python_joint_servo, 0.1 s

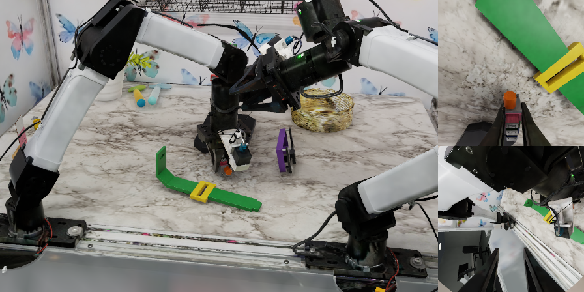R joints 35 47 49 -42 -40 42, 122 -78 252, 8 87 -49, 29 -49 -82, 38. L joints -54 126 100 -65 0 96, 244 -27 35, -2 3 -100, -49 87 3, 22. Camera -722 -154 617, 87 12 -48, 14 -99 0
right.servo_j([0.611, 0.828, 0.855, -0.740, -0.704, 0.735])
right.gripper.move(0.038)
left.servo_j([-0.944, 2.207, 1.739, -1.131, 0.005, 1.680])
left.gripper.move(0.022)

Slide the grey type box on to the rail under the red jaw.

right.servo_j([0.610, 0.841, 0.854, -0.741, -0.705, 0.733])
left.servo_j([-0.944, 2.169, 1.747, -1.143, 0.007, 1.680])
left.gripper.move(0.011)
